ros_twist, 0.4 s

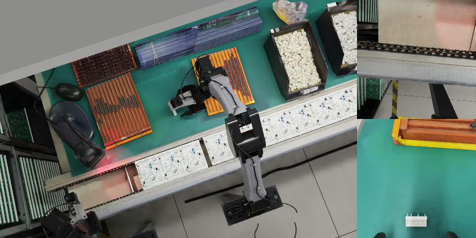R 418 -100 39, -7 72 -69, 99 11 1, 55. L 142 320 104, 17 2 -99, 9 -100 0, 30. Camera 149 -5 1337, 18 -6 -98, -33 -94 0

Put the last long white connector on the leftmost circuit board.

right_twist: {linear: {x: 0.003, y: 0.006, z: -0.023}, angular: {x: 0.00, y: 0.00, z: 0.00}}
right_gripper: {position: 0.056}
left_twist: {linear: {x: 0.000, y: 0.000, z: 0.000}, angular: {x: 0.00, y: 0.00, z: 0.00}}
left_gripper: {position: 0.030}
